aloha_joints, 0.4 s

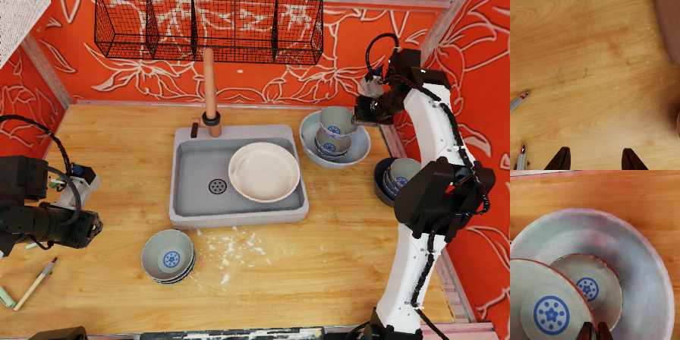R joints -8 132 135 -67 -13 -4, 543 -342 166, 45 17 -88, 2 -98 -18, 6. L joints 5 63 52 -58 7 18, 239 305 146, 37 -10 -92, -25 -97 0, 38. Camera 0 0 717, 56 -7 -83, -3 -100 7
[0.088, 1.096, 0.909, -1.016, 0.128, 0.323, 0.41, -0.146, 2.305, 2.350, -1.165, -0.231, -0.071, 0.06]

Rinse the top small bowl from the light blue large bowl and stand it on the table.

[0.088, 1.096, 0.909, -1.016, 0.128, 0.323, 0.42, -0.020, 2.146, 2.232, -1.181, -0.225, -0.002, 0.00]
